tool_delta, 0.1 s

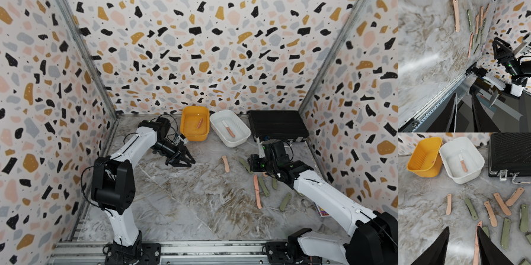R 249 715 451, -18 74 65, 98 16 9, 48. L -28 684 418, 80 57 -20, 60 -80 10, 26. Camera 871, 1 76 65, 100 -1 0

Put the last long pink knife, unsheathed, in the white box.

R413517484488486504501 L488496502497493488501
